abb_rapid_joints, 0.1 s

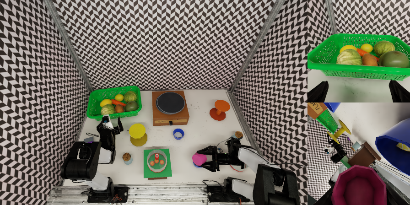R joints -13 70 22 -53 -71 27, 149 -176 105, 15 93 -33, -67 -15 -73, 64. L joints -2 90 13 69 -13 -2, 371 334 128, 97 20 -16, 20 -98 1, 93. Camera -111 55 892, 63 1 -77, 0 -100 -2
T_ROB_R: MoveAbsJ [-12.9,69.6,22.2,-52.8,-70.9,27.5], vmax, fine, tool0;
T_ROB_R: g_MoveTo 63.7;
T_ROB_L: MoveAbsJ [-1.7,90.0,13.2,68.7,-12.7,-2.4], vmax, fine, tool0;
T_ROB_L: g_MoveTo 93.4;

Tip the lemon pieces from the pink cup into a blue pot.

T_ROB_R: MoveAbsJ [-5.3,53.0,20.7,-47.1,-60.5,43.9], vmax, fine, tool0;
T_ROB_R: g_MoveTo 22.3;
